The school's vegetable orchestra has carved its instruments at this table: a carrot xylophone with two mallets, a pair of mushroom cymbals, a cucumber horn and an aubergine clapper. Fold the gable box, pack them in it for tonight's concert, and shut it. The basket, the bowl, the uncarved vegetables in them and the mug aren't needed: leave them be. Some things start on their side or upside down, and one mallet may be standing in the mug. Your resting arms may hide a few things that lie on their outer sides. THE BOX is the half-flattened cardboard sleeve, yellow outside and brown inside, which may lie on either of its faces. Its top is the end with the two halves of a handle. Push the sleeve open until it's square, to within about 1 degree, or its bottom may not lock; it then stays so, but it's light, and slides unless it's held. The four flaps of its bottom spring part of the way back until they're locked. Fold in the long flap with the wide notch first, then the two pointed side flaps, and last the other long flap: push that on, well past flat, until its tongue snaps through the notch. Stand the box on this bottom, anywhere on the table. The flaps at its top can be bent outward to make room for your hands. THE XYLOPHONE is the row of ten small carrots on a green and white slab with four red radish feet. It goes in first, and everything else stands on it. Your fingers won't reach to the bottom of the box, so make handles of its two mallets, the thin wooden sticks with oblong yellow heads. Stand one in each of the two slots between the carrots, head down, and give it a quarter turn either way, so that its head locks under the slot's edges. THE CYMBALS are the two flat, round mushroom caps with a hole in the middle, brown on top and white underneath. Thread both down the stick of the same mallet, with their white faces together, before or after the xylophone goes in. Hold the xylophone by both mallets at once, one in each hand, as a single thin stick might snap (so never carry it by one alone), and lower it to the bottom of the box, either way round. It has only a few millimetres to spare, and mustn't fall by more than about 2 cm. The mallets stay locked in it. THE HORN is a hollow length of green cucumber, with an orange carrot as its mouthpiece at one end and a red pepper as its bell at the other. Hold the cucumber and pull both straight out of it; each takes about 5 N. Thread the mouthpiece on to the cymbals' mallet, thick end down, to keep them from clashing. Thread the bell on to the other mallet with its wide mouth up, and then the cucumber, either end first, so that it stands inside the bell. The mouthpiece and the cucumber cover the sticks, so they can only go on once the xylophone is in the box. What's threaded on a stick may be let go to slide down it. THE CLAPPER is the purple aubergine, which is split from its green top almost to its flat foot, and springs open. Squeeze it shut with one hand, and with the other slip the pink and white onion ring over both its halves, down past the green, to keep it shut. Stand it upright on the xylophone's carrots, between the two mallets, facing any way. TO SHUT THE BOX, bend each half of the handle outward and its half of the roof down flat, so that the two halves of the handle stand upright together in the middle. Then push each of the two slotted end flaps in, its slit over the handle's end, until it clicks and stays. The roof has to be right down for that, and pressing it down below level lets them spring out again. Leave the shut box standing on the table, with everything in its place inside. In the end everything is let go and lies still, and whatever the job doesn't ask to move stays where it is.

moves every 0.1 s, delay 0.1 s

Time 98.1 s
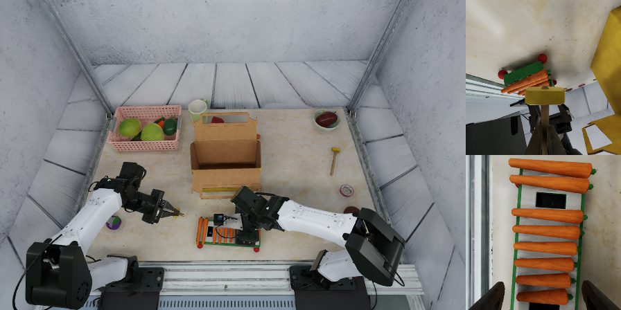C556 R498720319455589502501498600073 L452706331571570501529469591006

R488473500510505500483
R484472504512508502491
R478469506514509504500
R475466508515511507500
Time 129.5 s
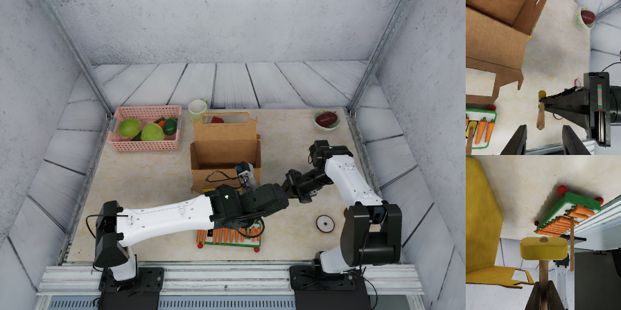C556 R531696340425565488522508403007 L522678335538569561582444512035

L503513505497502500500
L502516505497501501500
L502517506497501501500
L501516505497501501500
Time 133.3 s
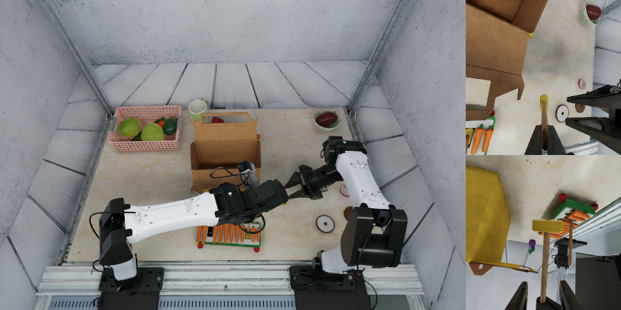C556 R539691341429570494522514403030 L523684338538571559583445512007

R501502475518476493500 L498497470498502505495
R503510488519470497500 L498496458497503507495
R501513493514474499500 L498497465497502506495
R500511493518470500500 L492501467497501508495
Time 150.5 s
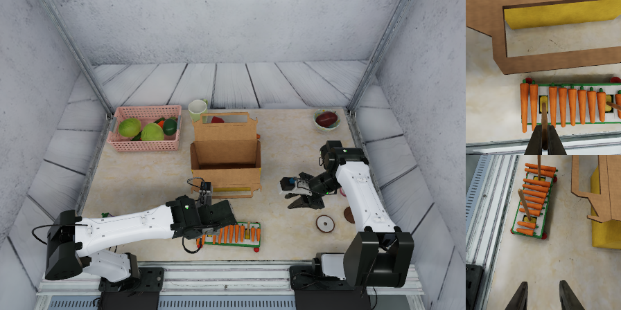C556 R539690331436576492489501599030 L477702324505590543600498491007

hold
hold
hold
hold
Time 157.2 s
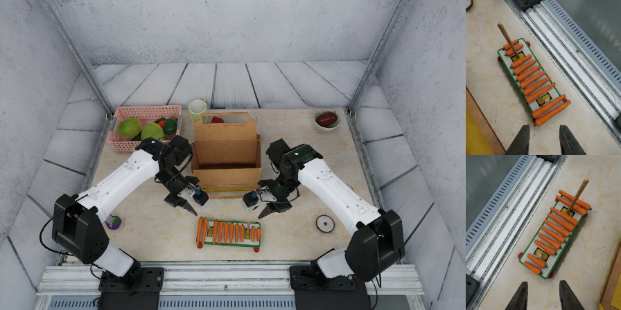C556 R514690323446579471453501588030 L471692326550578461440498420030

R488520491 L514516494
R489518493 L515515495
R490515495502501501500 L514512497
R491512496503501502500 L512510499
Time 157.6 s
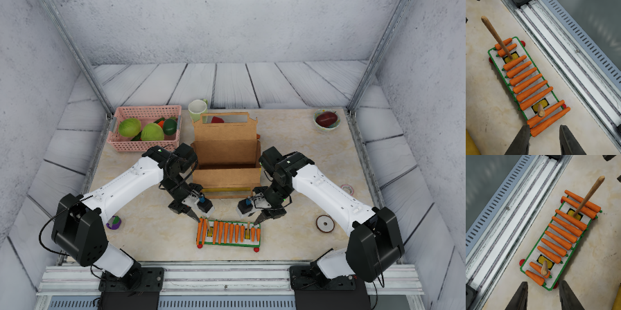C556 R511696320447579468452503588030 L473697323548578460440496420030

R493507498503501502500 L510505501
R495506498503501502500 L509504500
R495506498502501501500 L508504499
R495507496 L508506497
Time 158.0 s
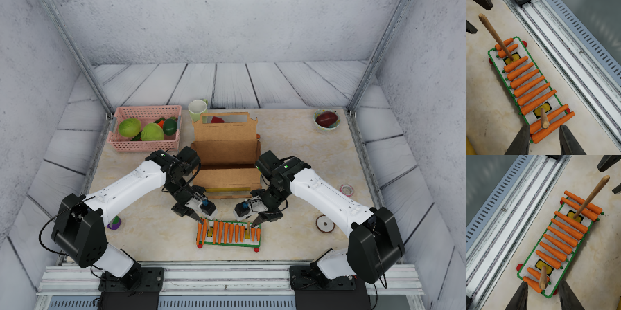C556 R509699319447579469453502588030 L475700323549578461440497420030

R495508495 L508507498
R495509495 L509506498
R497507497 L508503499
R498504499 L506501500
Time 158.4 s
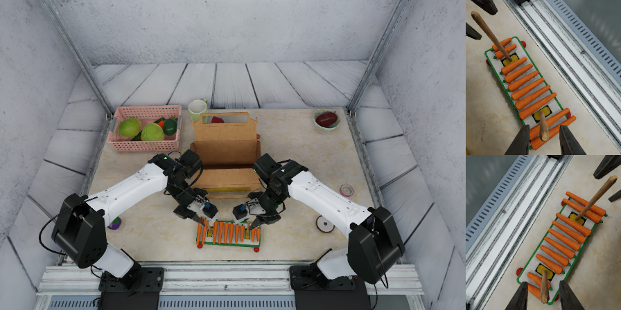C556 R508701318447579469453503588030 L476702322549578461440497420030

R499502500503501501470 L505500501501500499470
R500502499502500501470 L504500501501500499470
R501502498502500500488 L504500500501500500489
R501502498502500500493 L503500499500500500494
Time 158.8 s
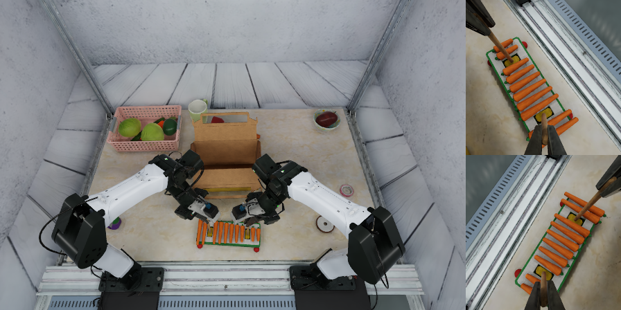C556 R507701318446579470453502588007 L477703322550578461440498420007

R501502498502500500493 L503500499500500500494
R501502499501500500493 L503500499500500500494
R500502500 L502500499
R500502500
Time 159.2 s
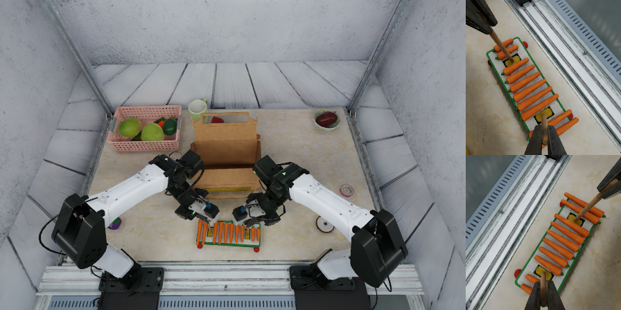C556 R507701318446579471453500588007 L477703322549578462441498419007

R500502500
R500502500
R500502500
R501502500
R501502499
R501502500
R501502500
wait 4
R502504499499500498493 L499503500500500501494
R504507499499500496493 L498505500500500502494
R504507499499509496493 L498505500500492502494
R504507500499517497493 L498505500500483502494
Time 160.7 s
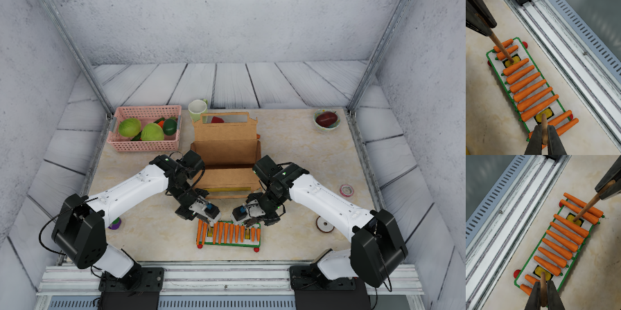C556 R507701318445579472454500589007 L477703322549578462441498419007

R504507500499524496493 L497505500499476503494
R503507501498527496493 L499505503499473503494
R502507502497530495493 L499505504498471503494
R502507503496531495493 L499505504497469503494
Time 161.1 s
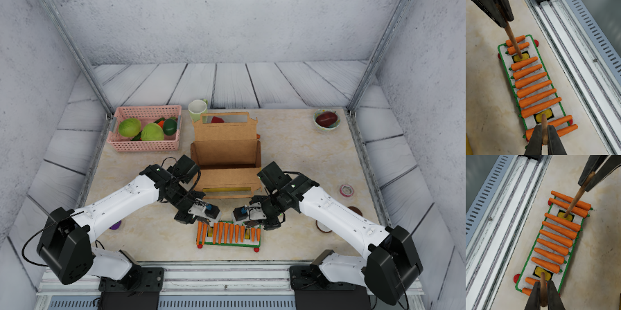C556 R507701318440578485471497596007 L477703321556578474458500409007

R502507503495532495493 L499505504497468503494
R503507504495533496493 L498505505496467503494
R504507505496533496493 L497506506496467503494
R505507505496534497493 L497506507496466503494
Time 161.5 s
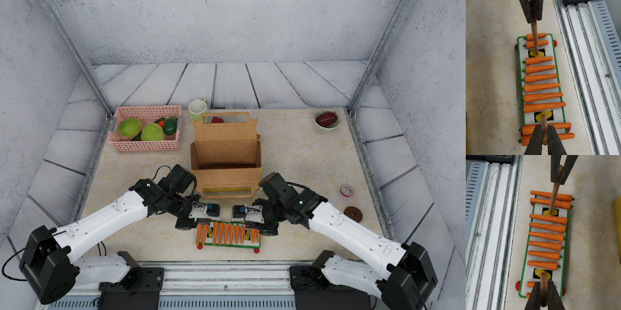C556 R506701317438578501498497600007 L477703321561579490483500401007

R505507505495534497493 L497506507496466503494
R506508505495534497493 L496506507497465502494
R507508505495534497493 L496506509497465502494
R508508506496535497493 L496506511499464502494
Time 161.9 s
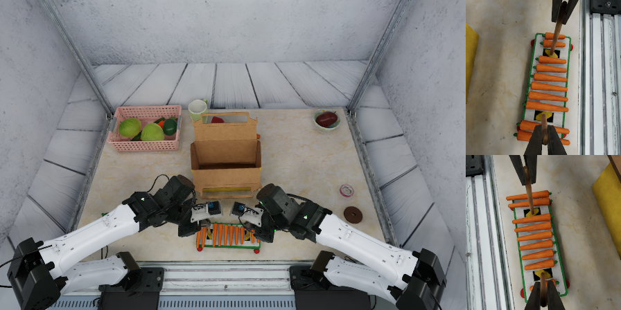C556 R506701318440578518526498597007 L477703320561579505510499401007

R509508506496535497493 L496506514499464502494
R509507506497535497493 L496506516501463502494
R510506507497535498493 L495506519502462502494
R510505507497536498493 L494506520503460502494
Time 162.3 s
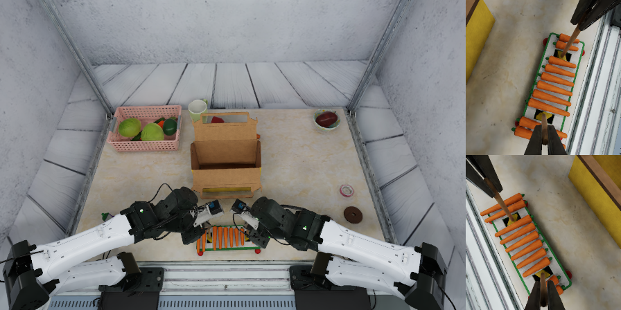C556 R506701318448578533552498585007 L478703318556581519535497406007

R510505507497535498493 L493506521503460501494
R509505506498535498493 L493505522504459501494
R510505505498535498493 L492503522504459500494
R510505505498535498493 L492503522504459501494
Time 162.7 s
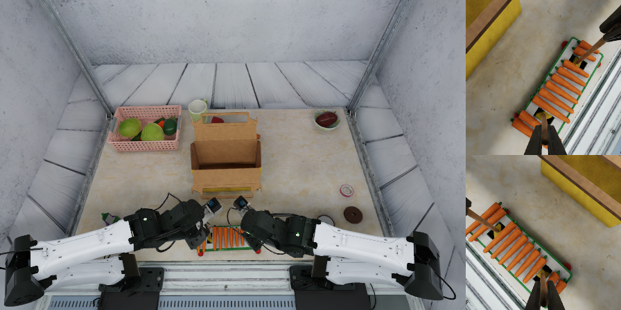C556 R506701319460579547575498567007 L478703318548581534560498420007

R508503506498525500493 L494500522504469500494
R506500506499515502494 L495497522505479498494
R505501504499508502493 L496497521506486497494
R504502503499505500493 L497498519505488498494
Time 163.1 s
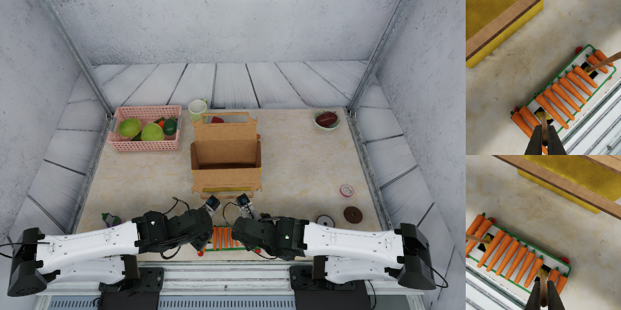C556 R506701320470579553586500550007 L478703319540582542573498432007

R503503502500503499493 L497500519505489499495
R503503502 L497500519505489499495
R503503502 L497500519505489499495
R503503502 L497500518505489499495
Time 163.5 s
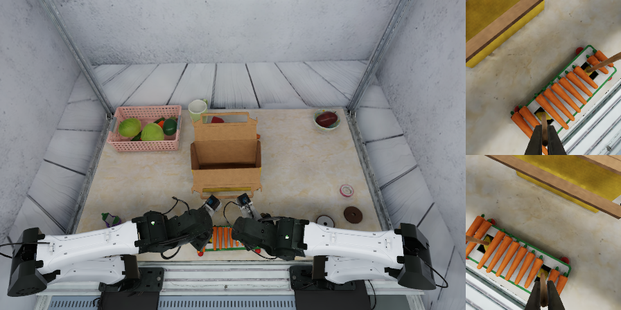C556 R506701320470579553587500549007 L478703319540581542574498433007

R503503502 L497500519505489499495
R503503502 L497500519505490499495
R503503502 L497500518505490499495
R503503502 L497500518505490499495
R503503502 L497500518505490499495
R503503502 L497501518505490499495
R503503502 L497501518505490499495
R502503501 L497501513505493499495
R502502501500501499493 L497500509505495499495
R501502501 L497500507505497498495
R501502500 L496500506505498498495
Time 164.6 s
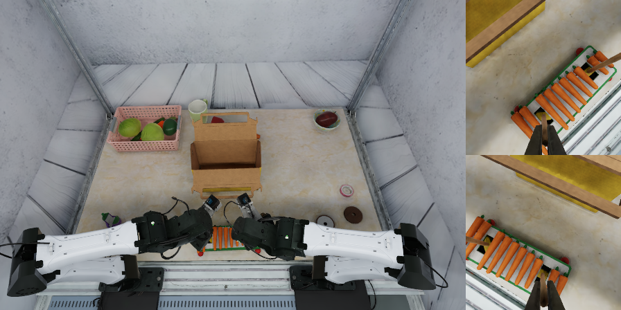C556 R506701320470579554588500548007 L478703319540581542574498433007

R501502500500500500493 L496500504505499498495
L497500502504501499495
R500501500 L498499500504502499495
L498499501503501500495
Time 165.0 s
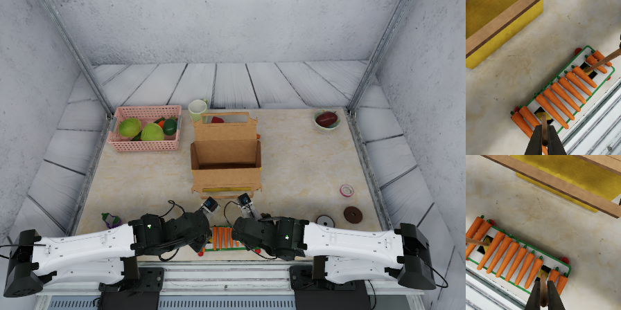C556 R506701320470579554588501548007 L477703318543579543573498432007

L498500502
L498500503502493500495
L498500504502487500495
L497500504501482499495
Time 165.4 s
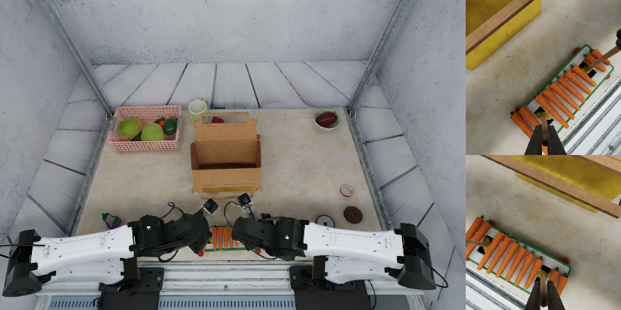C556 R506701320470579554588501548007 L477703317543579544572499431007

L497499506500479499495
L497499506500477499495
L497499506500476499495
L496499506500475498495
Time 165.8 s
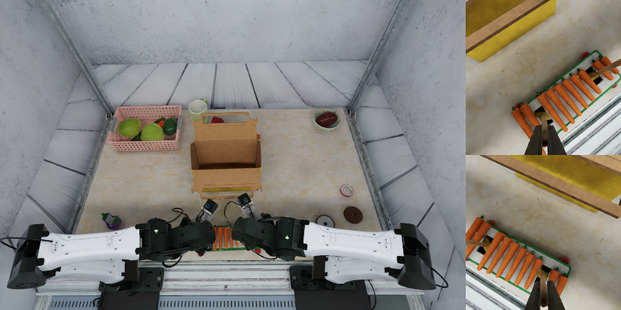C556 R506701320470579554588501548007 L478703317535579551582501443007

L496499507500475498494
L496499507501475498494
L496499507501476498494
L496499506501482498494
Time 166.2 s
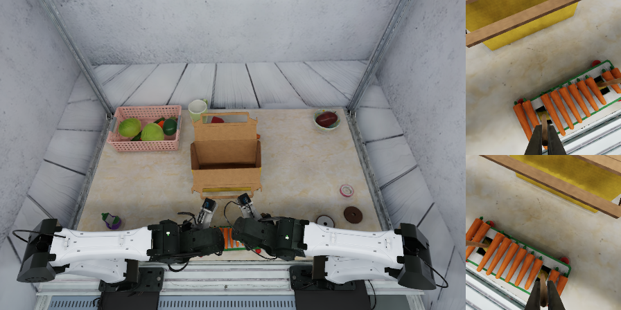C556 R506701320470579554588501548007 L477703317524579557592501460007

L496499506501487498494
L497499506502491498494
L498499506502494499494
L499499505502496500494
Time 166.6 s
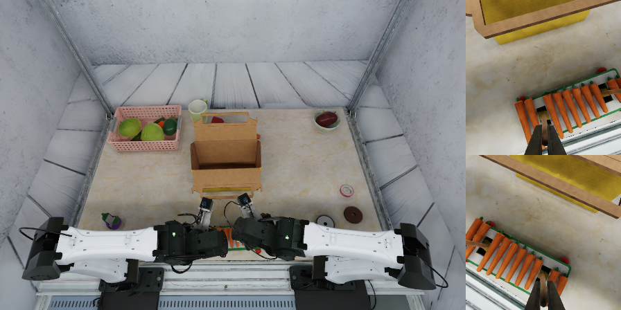C556 R506701320470579554588500548007 L477703317519579558595499470007

L499498505502496500494
L499499505502497501494
L499499505
L499499504
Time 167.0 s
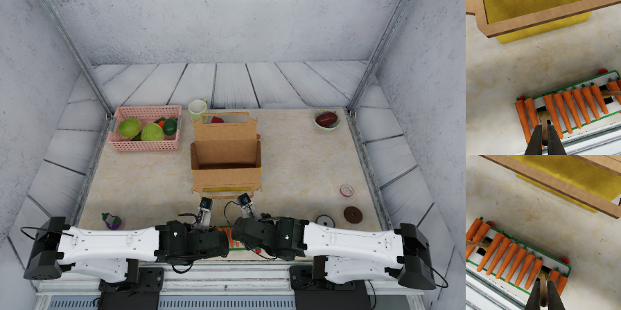C556 R506701320470579554588500548007 L477703318518579559596499472007

L499499504
L499499503
L500499502
L500499502
L500499502
L499499502
L500499502
L500499502
L500499502
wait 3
L500499502501500500514
L499499502501500500514
L499499501501500500512
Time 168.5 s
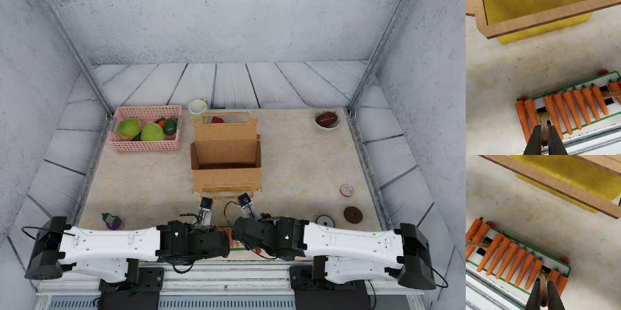C556 R506701320470579554588500548007 L477703318517579559596500472013

L499497501
L499497501
L499497500
L499498499500508499500
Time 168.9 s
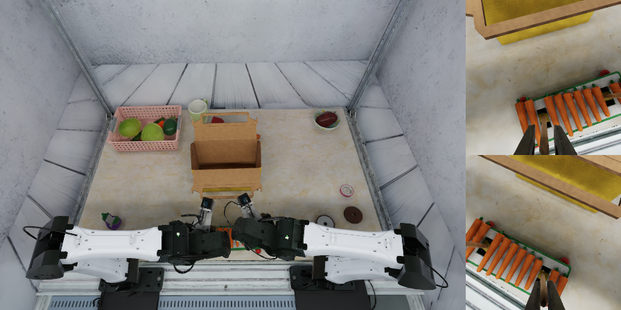C556 R506701320470579554588500548007 L477703318517578560596501473019

L500498499500516499500
L501498499500522499500
L506498497498526499500
L509500495498528500500
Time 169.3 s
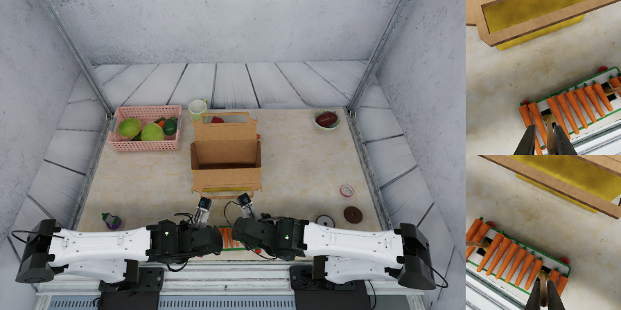C556 R506701320470579554588500548007 L475703319525577558592500461019

L509501494498529500500
L508501493498530500500
L508501492498531500500
L508501493499524501500
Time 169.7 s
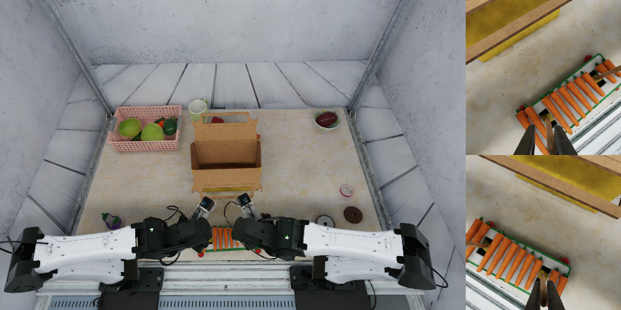C556 R506701320470579554588501548007 L476702319539578550580499440020

L507501492499517501500
L506501493498510501481
L506501494498507499481
R501501499 L504501496498504499494
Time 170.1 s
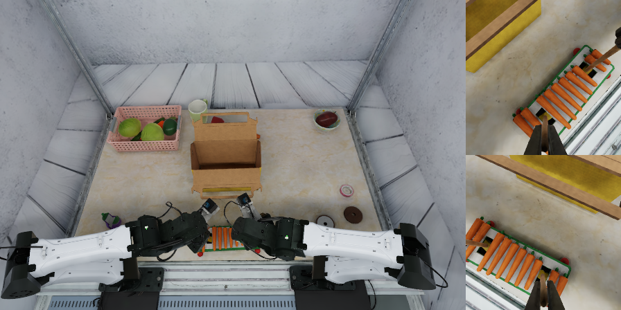C556 R506701320470578554588501548007 L477703318544578544570500429007

R502501499 L504501496498503499494
R502501499 L503500496498502499494
R502501499 L503500497498496499494
R502501499 L502500498498490498494
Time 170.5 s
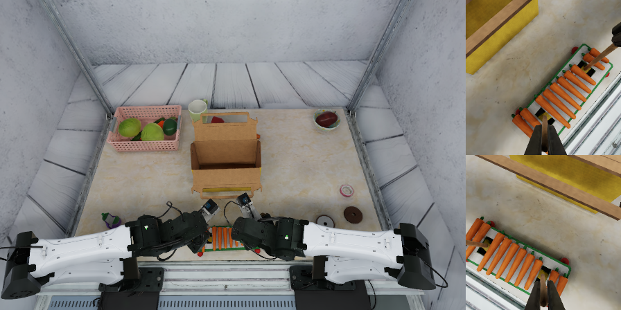C556 R506701320470578554588501548007 L477703318545578543569500427007

R502501499 L501500498498485499494
R501501499 L501500500499482499494
R501501499 L500500500498480500494
L499500501498479499494
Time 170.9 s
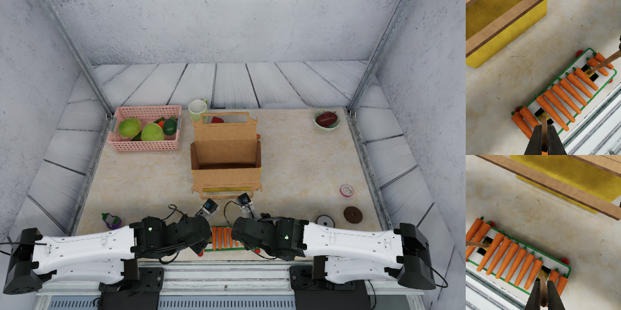C556 R506701320470578554588501548007 L477703318541578547575500434007

L499500501499486499494
L499500500499493499494
L500500500499497499494
hold
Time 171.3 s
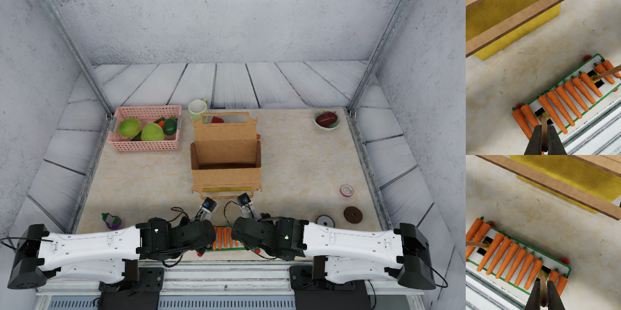C556 R506701320470578554588501548007 L477703318535578551583500444007

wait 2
L501500498
hold
R501489500 L500488500
R501477499500501500493 L501477500
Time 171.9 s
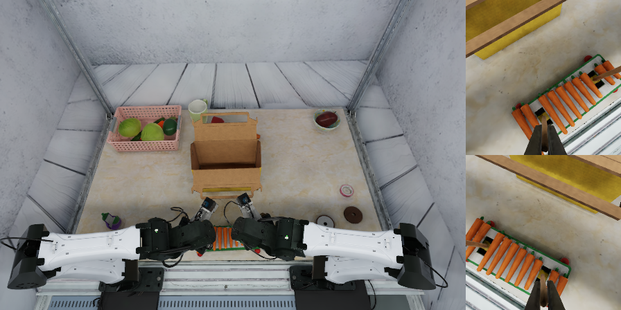C556 R506701320470578554588501548007 L477703318534578552584499445007

R501464499 L501464500500501500494
R500453500502502501493 L500454502
R500445502503503501493 L500445504503502499494
R501441502504503501493 L500441504503502499494
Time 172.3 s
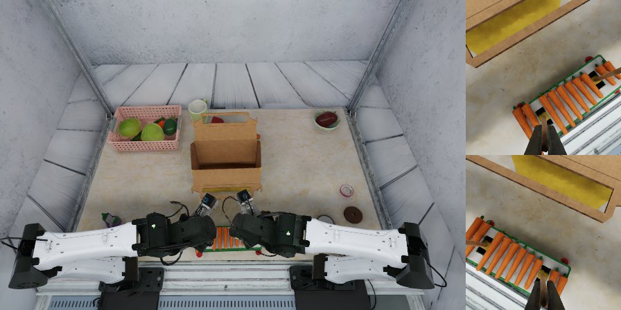C556 R506693319471581551588502547007 L477695317534580549584498445007

R502438503505502501493 L501437504504503499494
R503436503506502501493 L501435503505503498494
R502435502507502501493 L501435502507502498494
R501435501508501502493 L501435501508502498494
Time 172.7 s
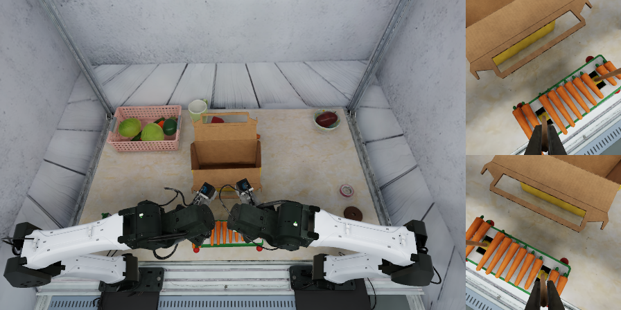C556 R506679318472581551589501546007 L477680317534581548583499444007

R502436501509501502493 L501435501509501498494
R502436501510501502493 L501434501509501498494
R501443509509501502493 L501442508509501498494
R500450516509500502493 L500449515508501498494
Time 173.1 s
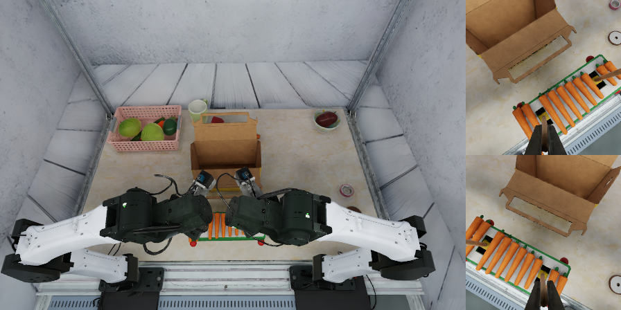C556 R506659317473579555589499546007 L477661316534579551583501444007

R500466531507500502493 L501466530507501498494
R499477543506499502493 L502476541506502497494
R498485537506499502493 L503485536505502497494
R496486537506497502493 L504486535505505497494
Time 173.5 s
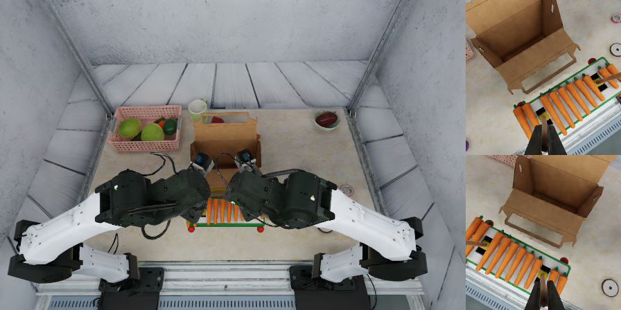C556 R506652325474579556590500543007 L477653324532578553584502447007

R497486540507496502493 L504487537505506498494
R498486538506497502493 L504485536505505497494
R497485541507496502493 L504485539506505497494
R497484543507496501494 L504485540506506497494
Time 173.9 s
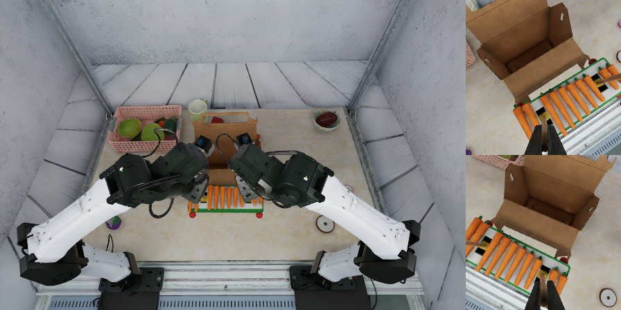C556 R506653336474580555590500543007 L477655335532580551584501446007

R498482540508496502493 L504482537507505497494
R498481542508497502493 L504481540508505497494
R499480544509497502493 L505481542507505496494
R498479540509497502494 L504480539508505496494
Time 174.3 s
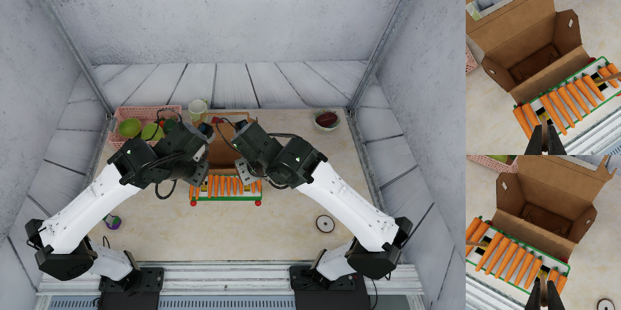C556 R506655346474581553590501543007 L477656345532581549584500446007

R498480543509497502494 L504480542508504496494
R498479545509497502493 L505480543508505496494
R498478541510497502493 L504478540509504496494
R497479543510498502493 L504479542509504496494
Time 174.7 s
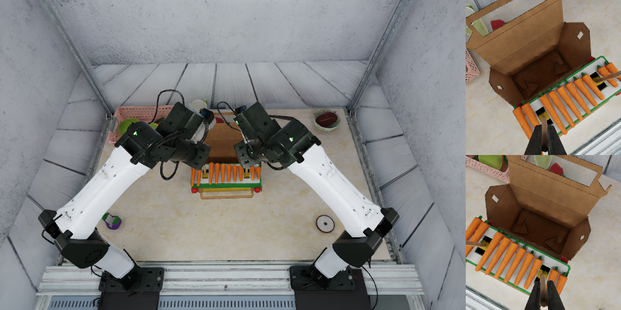C556 R506655357474582551590502544007 L477657356532582547584499445007

R498478541510498502493 L504479539509504496494
R498477541510498502493 L504477540509504496494
R498478530509498502494 L504479528509504496494
R498479524509498502493 L504479523509504496494
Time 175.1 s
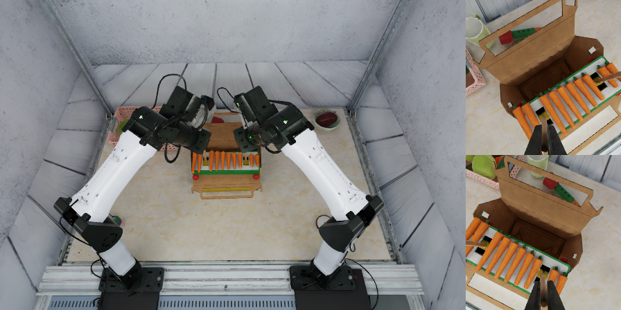C556 R505656370474582551590501544007 L477657369532582548584499446007

R499479522509498502493 L504479520509504496494
R499478523510498502493 L505478523509504496494
R499479523509498502493 L505479523508503496494
R498479520509498502493 L504480520508503496494
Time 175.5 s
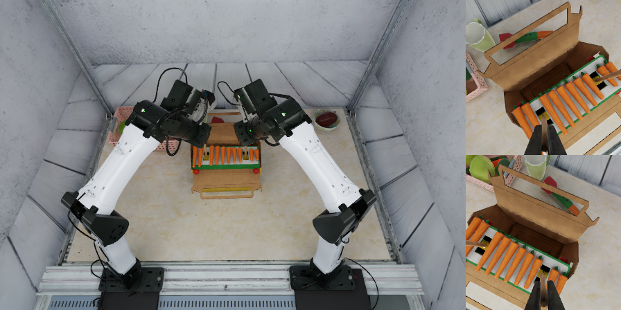C556 R506656375474582551590501544007 L477657374533582547583499445007

R498479518509498502493 L503479517508503496494
R498479516509499502494 L503479516509503496494
R498479517509499502493 L503479516509503496494
R498479517509499502493 L504479517509502496494
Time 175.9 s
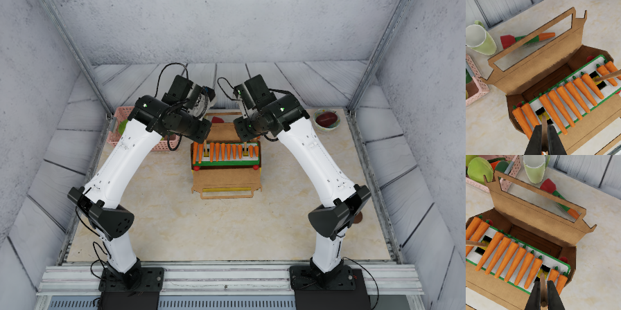C556 R505656378473582551589501545007 L477657377533582547583499445007

R498479515509499502494 L504479515509502496494
R499479512509499502493 L504479512508503496494
R499479509509499502493 L504479509508503496494
R499479508509499503494 L504479508509503496494
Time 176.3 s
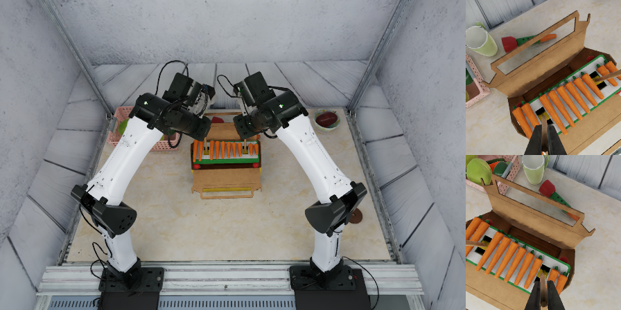C556 R505656380474582551589501545007 L477657379533582547583498445007

R499479509509499502493 L504479508509502496494
R499479509509499502494 L504479508509502496494
R498480508509499502494 L504480508509502496494
R498483507508500503493 L503483507507502497494
